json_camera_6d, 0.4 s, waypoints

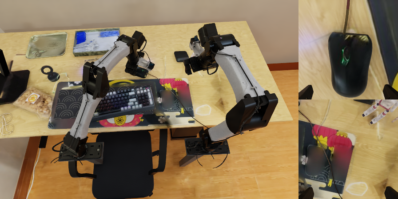R 221 -145 792, -6 15 99, 96 -26 10, 94. L -75 -190 1007, 9 28 96, -35 91 -24, 95. Camera 862, -1 -46 -89
{"right": {"position": [0.221, -0.145, 0.792], "rotation": [-0.276, -0.953, 0.124, 0.959, -0.264, 0.100], "gripper": 0.094}, "left": {"position": [-0.075, -0.190, 1.007], "rotation": [0.934, 0.311, -0.179, -0.347, 0.908, -0.236], "gripper": 0.095}}

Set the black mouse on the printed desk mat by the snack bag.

{"right": {"position": [0.220, -0.146, 0.792], "rotation": [-0.276, -0.953, 0.125, 0.959, -0.264, 0.101], "gripper": 0.095}, "left": {"position": [-0.072, -0.183, 1.038], "rotation": [0.930, 0.324, -0.173, -0.358, 0.902, -0.239], "gripper": 0.095}}
